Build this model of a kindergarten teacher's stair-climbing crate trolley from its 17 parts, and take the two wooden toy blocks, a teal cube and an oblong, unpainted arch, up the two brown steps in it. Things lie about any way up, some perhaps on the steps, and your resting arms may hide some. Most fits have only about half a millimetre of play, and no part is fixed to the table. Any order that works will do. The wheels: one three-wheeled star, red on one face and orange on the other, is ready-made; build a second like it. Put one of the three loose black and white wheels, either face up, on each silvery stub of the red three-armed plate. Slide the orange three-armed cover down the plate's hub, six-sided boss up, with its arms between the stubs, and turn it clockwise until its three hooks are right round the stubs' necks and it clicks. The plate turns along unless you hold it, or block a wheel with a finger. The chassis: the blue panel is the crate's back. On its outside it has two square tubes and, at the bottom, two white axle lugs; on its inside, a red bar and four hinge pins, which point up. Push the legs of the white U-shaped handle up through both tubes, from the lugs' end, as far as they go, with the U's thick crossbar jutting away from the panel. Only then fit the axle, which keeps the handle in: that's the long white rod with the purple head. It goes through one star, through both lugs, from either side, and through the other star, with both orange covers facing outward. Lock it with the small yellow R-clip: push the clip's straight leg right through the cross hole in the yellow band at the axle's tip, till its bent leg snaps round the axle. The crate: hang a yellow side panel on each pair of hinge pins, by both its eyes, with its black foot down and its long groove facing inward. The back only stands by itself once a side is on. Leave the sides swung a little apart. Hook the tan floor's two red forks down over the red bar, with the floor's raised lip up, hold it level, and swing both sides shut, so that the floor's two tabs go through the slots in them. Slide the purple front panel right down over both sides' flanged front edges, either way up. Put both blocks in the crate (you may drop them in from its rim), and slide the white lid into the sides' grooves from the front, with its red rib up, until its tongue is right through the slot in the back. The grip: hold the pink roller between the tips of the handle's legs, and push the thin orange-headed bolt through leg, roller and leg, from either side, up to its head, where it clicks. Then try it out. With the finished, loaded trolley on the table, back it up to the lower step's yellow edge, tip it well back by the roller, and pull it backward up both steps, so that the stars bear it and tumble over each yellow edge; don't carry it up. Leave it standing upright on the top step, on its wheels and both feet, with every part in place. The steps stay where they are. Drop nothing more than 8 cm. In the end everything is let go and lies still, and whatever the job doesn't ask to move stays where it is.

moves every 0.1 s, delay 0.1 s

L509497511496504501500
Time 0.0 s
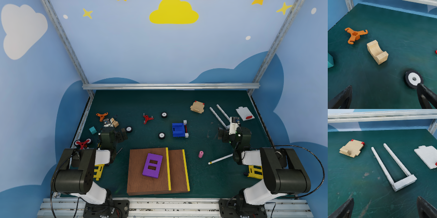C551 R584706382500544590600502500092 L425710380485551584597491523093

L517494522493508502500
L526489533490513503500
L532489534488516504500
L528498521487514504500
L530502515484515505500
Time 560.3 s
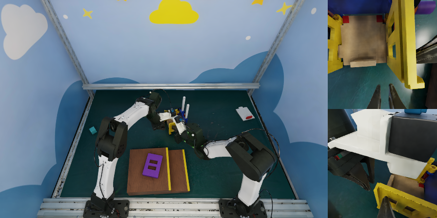C551 R506700380441535573578501563000 L494707384542591504524494403011

L499491519508496497500
R501502499 L502500511504498499500
R501503499 L502504505
R501503499 L501505502
R502504499 L500505501
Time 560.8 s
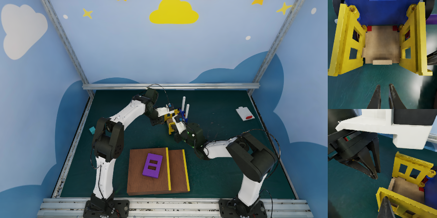C551 R505698380440533573577500563000 L493703390546588514528501404011

R501503499 L499506499
R501503499 L499506499
L500506498
L500505499
L500505499
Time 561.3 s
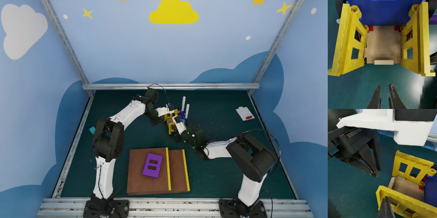C551 R505699380440533573577500564000 L493703390545588515528502404011

L500504499
L500504499
L500504499
L499504499
L500502499
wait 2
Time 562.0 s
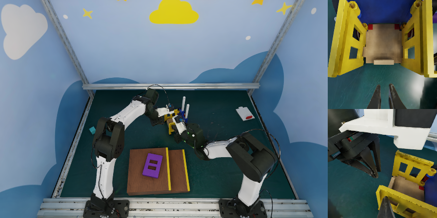C551 R505699380440533573577500564000 L493704390545588514528501404011

hold
L495485500
L490470500500499499500
L491450505502498498500
L491435510503496496500
L494429521504492492500
L497432527504489489500
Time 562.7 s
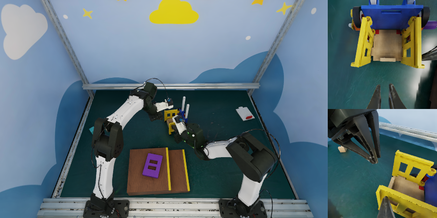C551 R505699380440533573577500564000 L491688394546587519531504405011

L498464532501486486500
L499496534499486486500
L500514527497489488500
L506520523499493490500
L510516518502496491500
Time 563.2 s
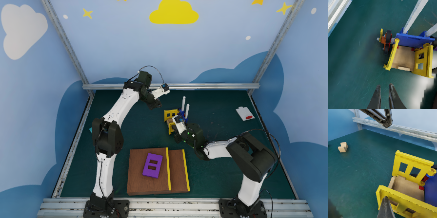C551 R505699380440533573577500564000 L490683404551582527546501411011

L512512515504498492500
L512509514505498493500
L512506513505499493500
L510502511504500494500
L510500510504500495490
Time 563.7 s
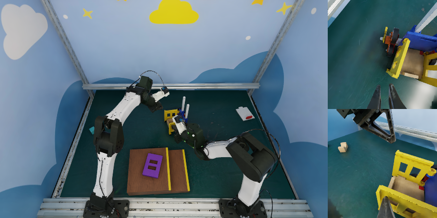C551 R505699380440533573577500564000 L491691408553580529550499413011

L511500509504501495490
L511500508503501495500
L511502507503501496500
L512503506502501496500
L512501505503502496500
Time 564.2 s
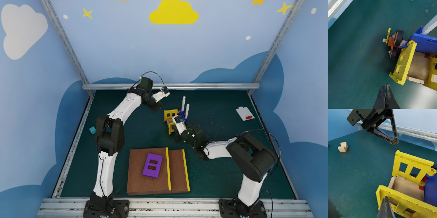C551 R505699380440533573577500564000 L492694410553579531551499414000

L512499504503502496500
L510497503503502496500
L509496503502502496500
L509496502502502497500
L509495502502502497500
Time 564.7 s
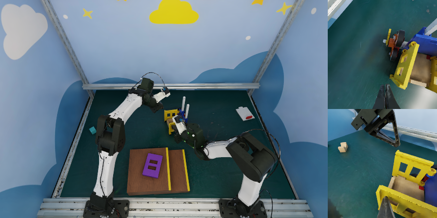C551 R505699380440533573577500564000 L493695410554579531551499414000

L508494502502502497500
L508493502502501497500
L506494503502501497500
L504495503
L502496502
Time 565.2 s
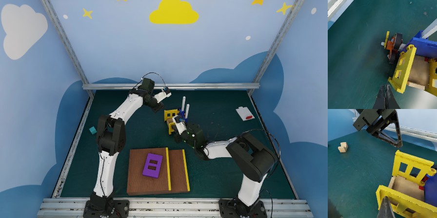C551 R505699380440533573577500564000 L495694410556577531549499413000

L500497502
L499498501
L499498501
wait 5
L503504502
L506509504
L509514505
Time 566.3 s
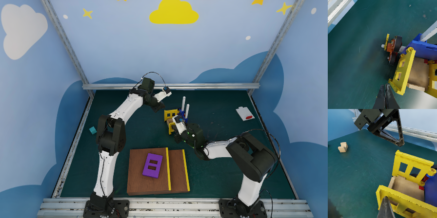C551 R505699380440533573577500564000 L495694411557576531549499413000

L512518504
L510513503
L507507498
L503501494
L501500494
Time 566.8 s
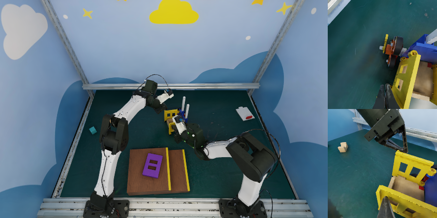C551 R505699380440533573577500564000 L499699412557576530549498413000

L499499490
L499492490
L499488491503499500500
L499483491504499500500
L499480491505499500500
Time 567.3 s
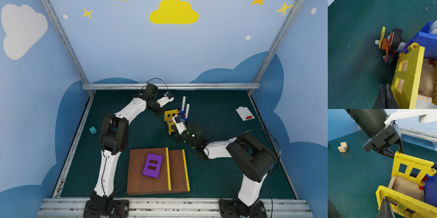C551 R505699380440533573577500564000 L498704409557577528549495413000

L499481491505499500500
L499482491504499500500
L499484494504499501500
L499485496504499501500
L499485496503499501500
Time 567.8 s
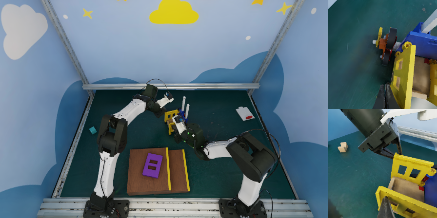C551 R505699380440533573577500564000 L499703407557577529549496413000

L499485496503499501500
L499485496503499501500
L499487497503500501500
L499491498
L499498499
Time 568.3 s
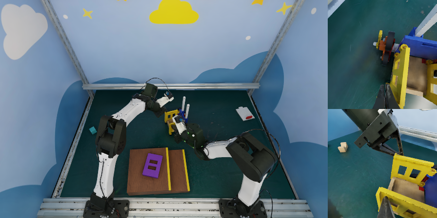C551 R505699380440533573577500564000 L499698406557576532549499413000

L498504499
L498506500
L498505500
L499504500
L499504500
L499504500
L499504500
L499504500
L499504500
R501500495 L498501504
R502499490 L497498507500499500500
R504497487 L495494506
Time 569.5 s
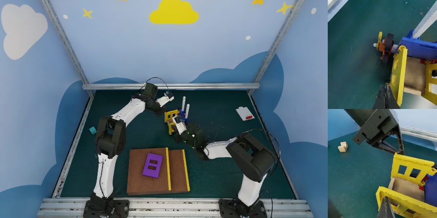C551 R506701379440535572577500564000 L499697406557576532549499413000

R506490489 L494493504
R507483493503501502500 L492493503
R507482495503501503500 L491492502
R507485496503501502500 L491489502
R508488497 L491485501
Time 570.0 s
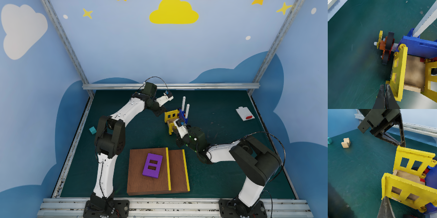C551 R508700374439535571576500565000 L497697406556577531550499413000

R508487497502502502500 L492482500
R506487499502502502500 L493481500
R504487500502501502500 L495481501503500498500
R504490502 L497480501503501498500
R504492502 L497480501503501498500
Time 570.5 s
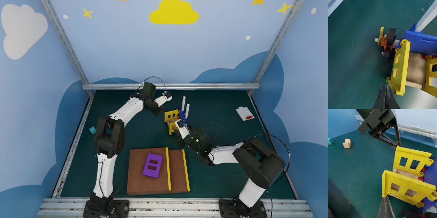C551 R509699373439535572576500565000 L495698406555578530550498413000

R503492501 L497481501503500498500
R502492501 L498480502503500497500
R502493501 L498481502503500497500
R502496501 L500486502502500498500
R502499501 L502493501
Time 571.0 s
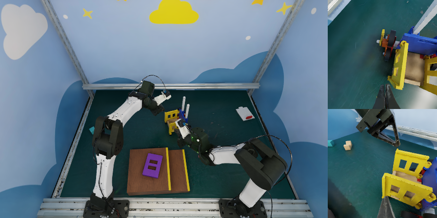C551 R509697373439533572576500565000 L494693406556576532550500413000

R502501501 L503499500
R502501501 L502503499
L502503499
L501503499
L501503499
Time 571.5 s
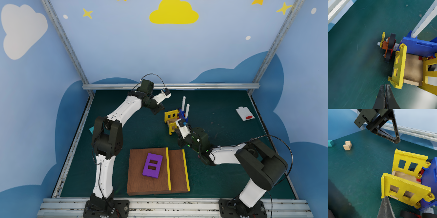C551 R509697373439533572577500564000 L494692406557576532550500413000

L501503500
L501503500
L501503500
L501503500
L501503500
L496496497498499500500
L491489494496498500500
L492485481491496501500
L494481470487494501500
L496483459483490502500
L498484453481488503500
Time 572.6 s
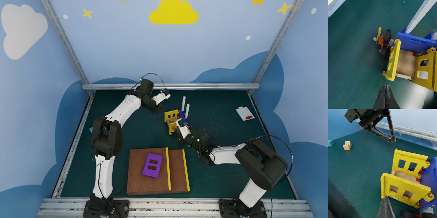C551 R509697373439533572577500564000 L493689400555580526553491416000

L500490449479487505500
L499499445477486507500
L495507456480488508500
L491511456480487509514
L490510455480486511508
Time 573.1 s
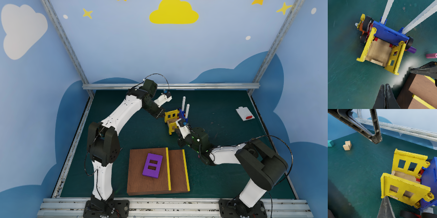C551 R509697373439533572577500564000 L495684386551585516562478424002

L490508460484488510505
L491505456484488511512
L489505453484487512516
L488506459485488512509
L486507456485487513514
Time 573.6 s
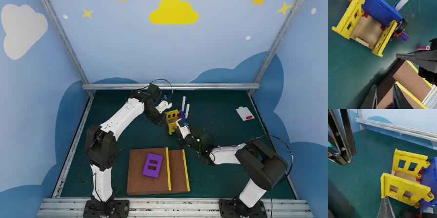C551 R509697373439533572577500564000 L495684370541591504573470438022

L484508454484486514514
L483509459486487514508
L482507456486487515512
L480507454485486517512
L480508459487488516506
